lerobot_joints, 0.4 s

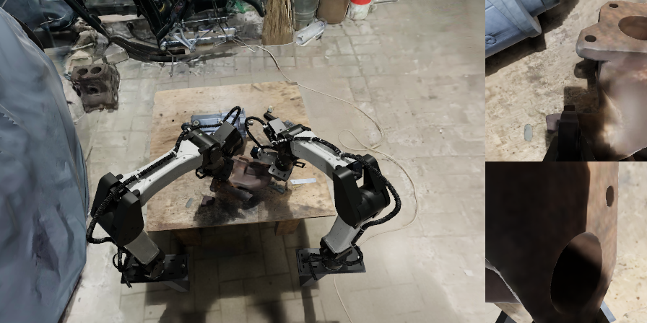R joints 26 96 68 -57 -1 -34, 278 -140 74, 7 5 -100, 87 -49 3, 29. L joints -43 94 78 -63 -8 -20, 266 68 131, 24 -3 -97, -36 -93 -6, 15. Camera -173 -9 931, 51 -1 -86, -4 -100 -2
{"right_j1.pos": 26.3, "right_j2.pos": 95.7, "right_j3.pos": 68.0, "right_j4.pos": -57.4, "right_j5.pos": -0.8, "right_j6.pos": -34.5, "right_grip.pos": 31, "left_j1.pos": -42.7, "left_j2.pos": 94.3, "left_j3.pos": 78.1, "left_j4.pos": -62.5, "left_j5.pos": -8.2, "left_j6.pos": -20.2, "left_grip.pos": 16}

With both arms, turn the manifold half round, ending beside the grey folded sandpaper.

{"right_j1.pos": 27.3, "right_j2.pos": 98.0, "right_j3.pos": 79.0, "right_j4.pos": -58.6, "right_j5.pos": -2.3, "right_j6.pos": -51.8, "right_grip.pos": 0, "left_j1.pos": -50.0, "left_j2.pos": 86.3, "left_j3.pos": 77.2, "left_j4.pos": -66.9, "left_j5.pos": -15.7, "left_j6.pos": -46.8, "left_grip.pos": 0}
